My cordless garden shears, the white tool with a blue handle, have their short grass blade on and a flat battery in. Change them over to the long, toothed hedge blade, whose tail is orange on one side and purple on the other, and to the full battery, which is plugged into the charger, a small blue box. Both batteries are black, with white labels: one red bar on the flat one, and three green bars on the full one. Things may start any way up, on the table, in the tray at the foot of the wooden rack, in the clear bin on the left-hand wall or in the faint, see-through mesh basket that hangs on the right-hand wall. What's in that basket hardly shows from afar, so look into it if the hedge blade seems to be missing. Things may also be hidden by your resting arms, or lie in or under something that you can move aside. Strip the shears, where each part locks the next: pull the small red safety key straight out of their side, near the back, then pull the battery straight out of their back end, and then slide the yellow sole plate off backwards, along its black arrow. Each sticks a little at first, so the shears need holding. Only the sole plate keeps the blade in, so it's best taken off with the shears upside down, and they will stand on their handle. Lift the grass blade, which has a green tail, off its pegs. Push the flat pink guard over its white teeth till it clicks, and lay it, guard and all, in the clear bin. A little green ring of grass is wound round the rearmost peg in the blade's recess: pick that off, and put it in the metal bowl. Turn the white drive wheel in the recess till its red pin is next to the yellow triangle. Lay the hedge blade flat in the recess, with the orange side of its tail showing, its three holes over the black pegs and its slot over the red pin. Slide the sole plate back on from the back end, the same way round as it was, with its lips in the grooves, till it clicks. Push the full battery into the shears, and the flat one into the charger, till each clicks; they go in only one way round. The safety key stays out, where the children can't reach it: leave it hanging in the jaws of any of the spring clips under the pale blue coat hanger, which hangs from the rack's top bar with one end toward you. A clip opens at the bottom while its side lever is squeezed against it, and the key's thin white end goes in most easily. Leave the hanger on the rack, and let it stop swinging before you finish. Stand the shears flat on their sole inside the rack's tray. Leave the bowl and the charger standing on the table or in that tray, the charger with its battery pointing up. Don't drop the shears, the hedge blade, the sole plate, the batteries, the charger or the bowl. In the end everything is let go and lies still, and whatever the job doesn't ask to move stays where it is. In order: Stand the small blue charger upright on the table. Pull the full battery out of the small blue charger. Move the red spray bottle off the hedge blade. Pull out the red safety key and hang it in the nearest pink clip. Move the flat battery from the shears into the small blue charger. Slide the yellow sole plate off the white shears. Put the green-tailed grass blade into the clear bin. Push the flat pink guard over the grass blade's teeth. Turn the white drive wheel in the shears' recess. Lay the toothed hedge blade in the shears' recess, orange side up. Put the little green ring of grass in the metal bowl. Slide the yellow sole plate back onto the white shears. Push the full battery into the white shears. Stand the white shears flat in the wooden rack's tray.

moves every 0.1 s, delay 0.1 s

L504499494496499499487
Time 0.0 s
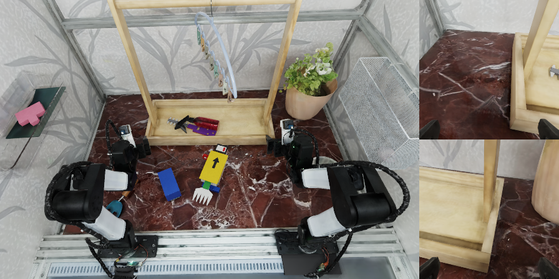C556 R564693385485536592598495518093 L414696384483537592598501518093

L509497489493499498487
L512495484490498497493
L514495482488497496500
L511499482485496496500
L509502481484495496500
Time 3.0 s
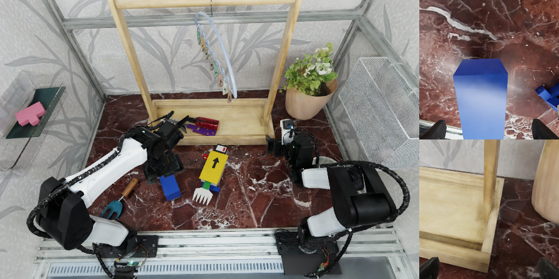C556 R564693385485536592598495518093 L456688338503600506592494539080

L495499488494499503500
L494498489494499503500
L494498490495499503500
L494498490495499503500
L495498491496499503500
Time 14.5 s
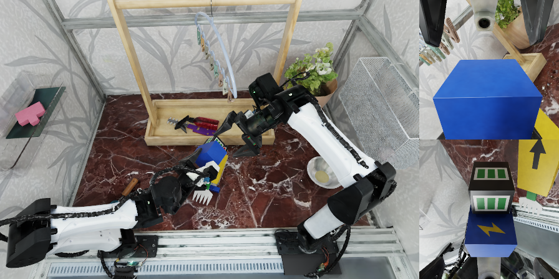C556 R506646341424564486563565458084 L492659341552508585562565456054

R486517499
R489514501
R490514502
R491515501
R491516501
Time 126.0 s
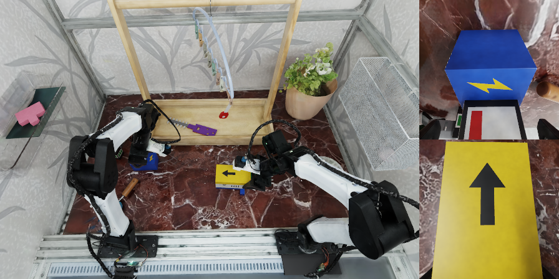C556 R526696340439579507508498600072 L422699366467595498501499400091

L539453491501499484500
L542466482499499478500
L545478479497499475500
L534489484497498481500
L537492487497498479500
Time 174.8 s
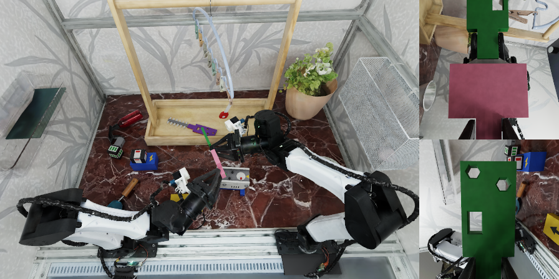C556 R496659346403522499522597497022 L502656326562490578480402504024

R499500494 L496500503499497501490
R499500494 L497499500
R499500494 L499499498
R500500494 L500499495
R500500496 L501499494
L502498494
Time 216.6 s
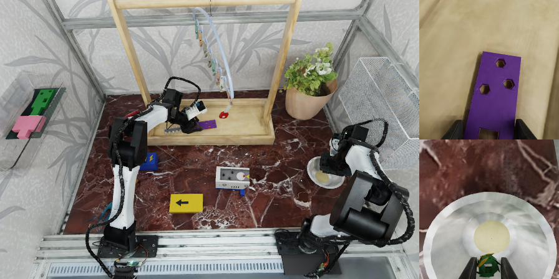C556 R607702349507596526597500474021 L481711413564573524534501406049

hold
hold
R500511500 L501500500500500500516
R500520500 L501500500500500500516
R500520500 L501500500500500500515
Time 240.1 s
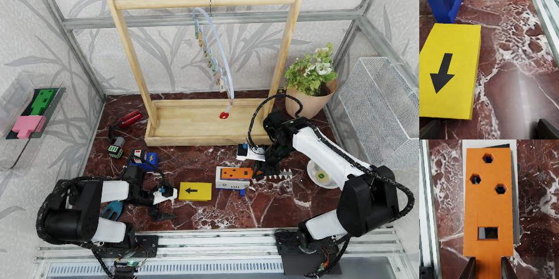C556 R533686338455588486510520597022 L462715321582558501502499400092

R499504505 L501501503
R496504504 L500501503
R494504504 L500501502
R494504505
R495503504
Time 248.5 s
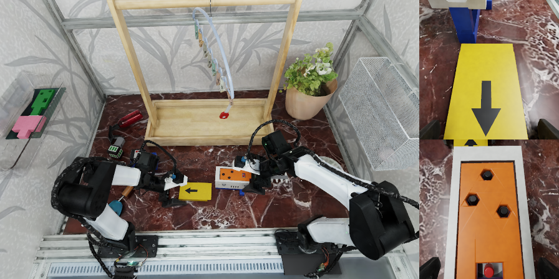C556 R525696339439579506509500600092 L470715333582557498497500400092

L499503502
L499502501
hold
R500499500500500500460
R500499500500500500460
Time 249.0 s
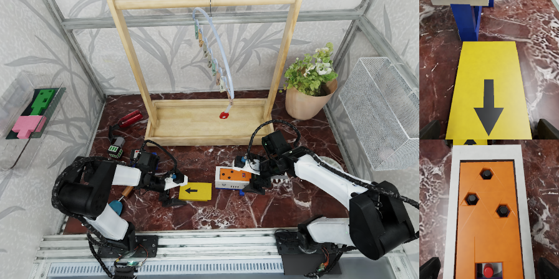C556 R525696339439579506509500600083 L470715334582557498497501400092

R500499500500500500460
R500499499499499500460
R500500499499499500460
R500500499499500500460
hold
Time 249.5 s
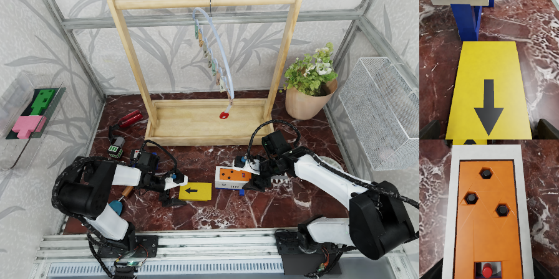C556 R525696339439579506509500600072 L470715334582557498497501400092

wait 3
L500501500500501501495
L500501500500501501495
L500501501501500501490
L500500502501500500490
L500500502501500500490
L499500502500500501490
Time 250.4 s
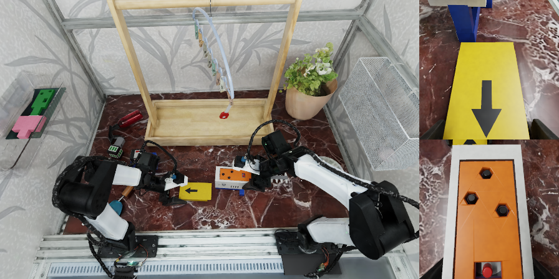C556 R525696339439579506509500600072 L470715333582557497497500400078

L499500502500500501490
L499500502501500501490
L500500502501500500490
L500500502500500500495
L500500502501500500495
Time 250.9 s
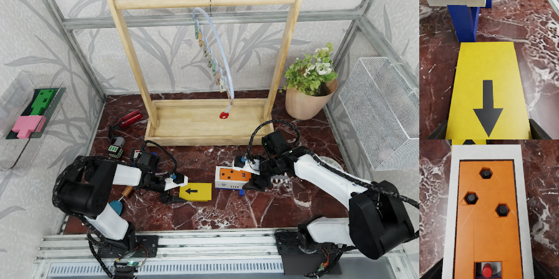C556 R525696339439579506509500600072 L470715333582557497496500400069

L500500502501500500495
L500500501501500500505
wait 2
L498485502
L497470503
L491453510500501500500
L487440514497503498500
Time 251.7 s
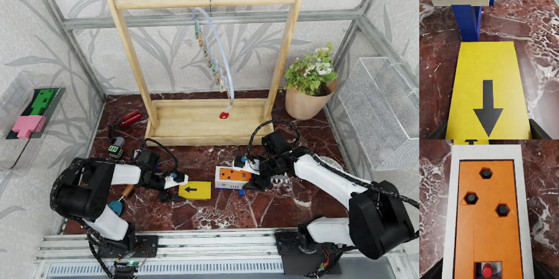C556 R525696339439579506509500600072 L469713336580561499496503400069

L485436514494505496500
L486436507491507495500
L497456490488507494500
L506475480487505493500
L513487474487503492500
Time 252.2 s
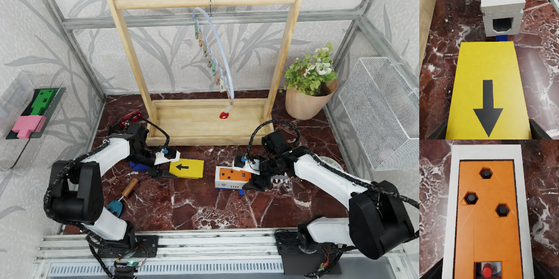C556 R525696339439579506509500600072 L463693348577564499491509401069

L515488481490501492500
L517488485492500492500
L517487487492499492500
L515487490493499492500
L512486492494498492500
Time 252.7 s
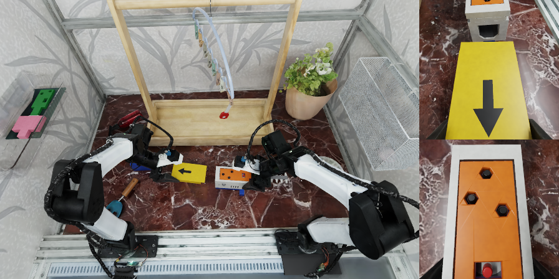C556 R525696339439579506509500600072 L466694344576564493488503401069

L510486493495498492500
L509486493495498492500
L508486493495498492500
L508486492495498492500
L508486492495499491500
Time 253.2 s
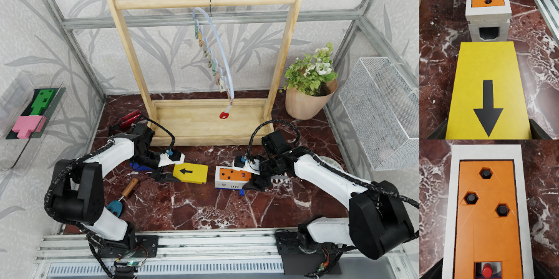C556 R525696339439579506509500600072 L467694345576564493489502401069

L508486492496499491500
L507486494497500492500
L506489495498500493500
L505492496498500495500
L503495497499500497500
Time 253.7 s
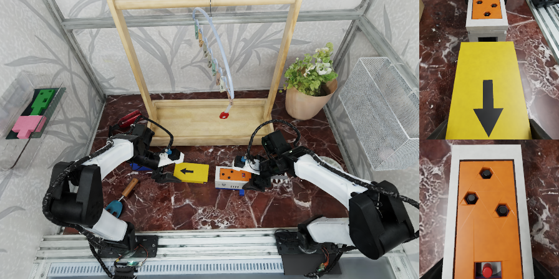C556 R525696339439579506509500600072 L468691343580560492490500401069

L501498498
hold
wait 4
L504501501500500499500
L508501501500499499500
L513501501
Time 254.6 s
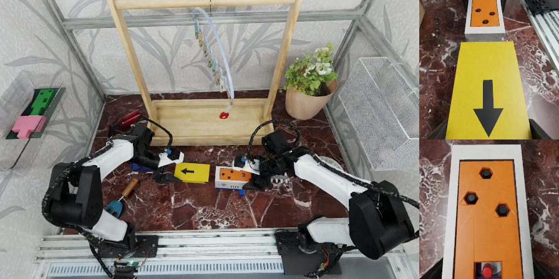C556 R525696339439579506509500600072 L469690342581558491490499401069

L514500503
L513498505
L508498507502498499500
L507498506502498499500
L508499506503499499500
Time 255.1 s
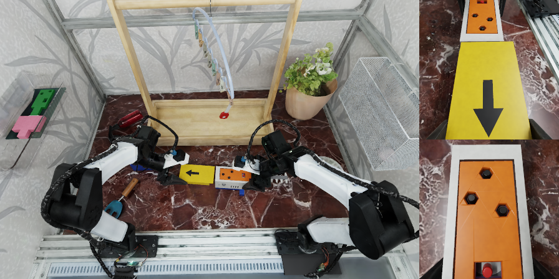C556 R525696339439579506509500600072 L473691341581557490490497401069

L510499505
L510499505
L507498506503499499500
L504498506503498500500
L502499506
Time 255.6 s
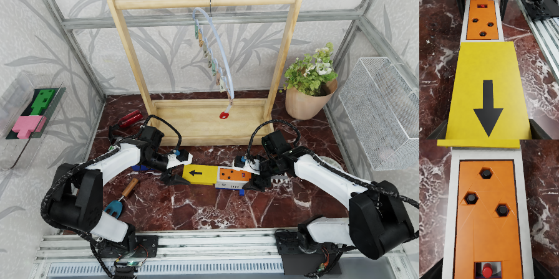C556 R525696339439579506509500600072 L476691341582557490490497401069

L501499505
L501500506
L501500505
L500500505
L500500503
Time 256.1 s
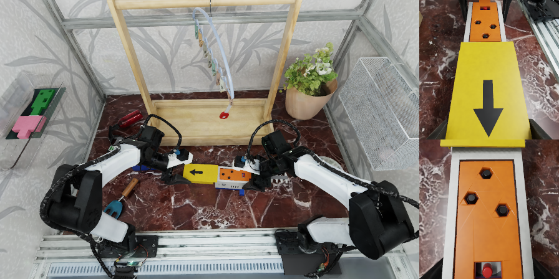C556 R525696339439579506509500600072 L477690342582556491491498400069

L499501502
L499501502
hold
hold
hold
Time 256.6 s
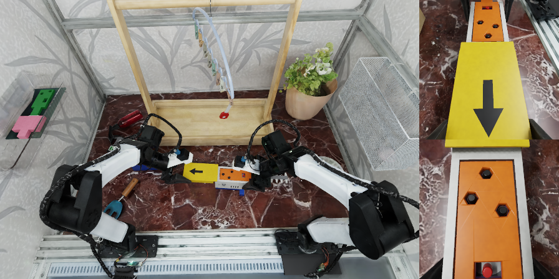C556 R525696339439579506509500600072 L477690342582557493491500400069

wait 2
L501500500
L502500499
L503500499499501499500
L503500499
L503500500
L504501500
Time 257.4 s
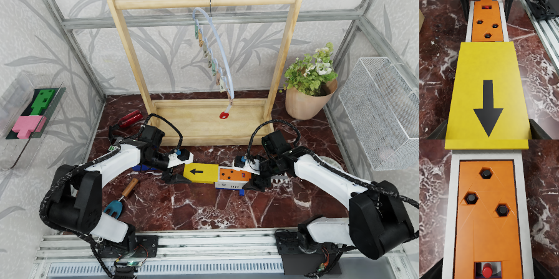C556 R525696339439579506509500600072 L477690342582557492491500400069

L505501500
L505501500
L505501500
L504502500
L506502499
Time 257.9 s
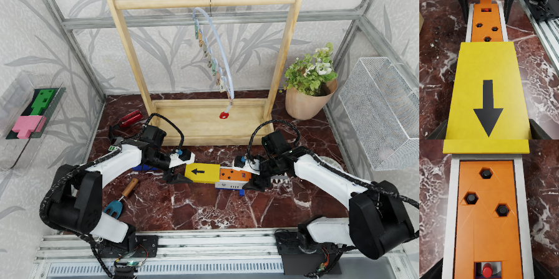C556 R525696339439579506509500600072 L478690342582557492490500400069

L508503499
L507503499499500499500
L504503500
L502503500
L501503499
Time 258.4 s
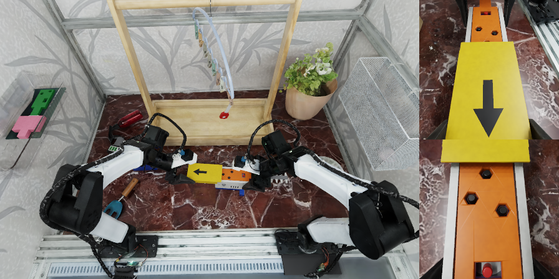C556 R525696339439579506509500600072 L480690342582556492490500400069

L501502499
L501502499
hold
hold
L503502499
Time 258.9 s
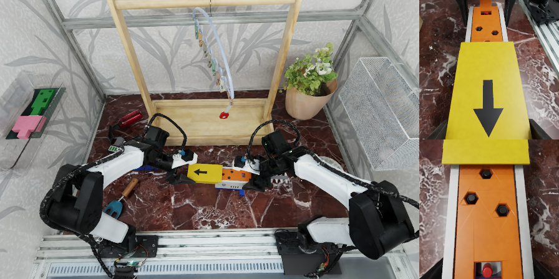C556 R525696339439579506509500600072 L480691342582556492491500400069

L505503499
L508503499
L508503499499499500500
L507502500
L506502500
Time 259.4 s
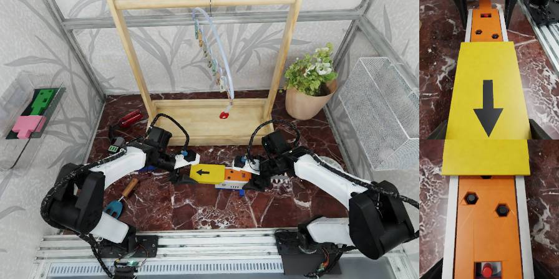C556 R525696339439579506509500600072 L483691341583555492490500400069

L505501501
L505502500
L505502500
L505502500
L506501500
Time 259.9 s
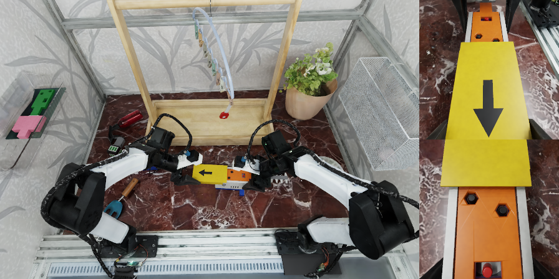C556 R525696339439579505509500600072 L485691341583555492491499400069

L507501500
L506501500
L506501500
L507500500500500502500
L506500500
